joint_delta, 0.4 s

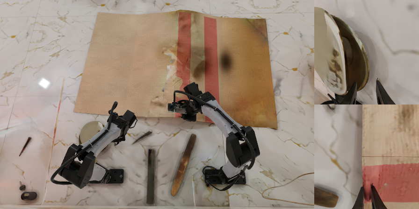R joints 26 104 76 -54 -18 -57, 300 -100 82, -1 34 -94, 100 -9 -4, 10. L joints -29 88 47 -64 -23 -39, 189 278 54, 1 45 -89, 13 -88 -45, 27. Camera -8 6 1112, 34 3 -94, 0 -100 -3

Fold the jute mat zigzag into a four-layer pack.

R393404493486346435490 L558492631486520565501
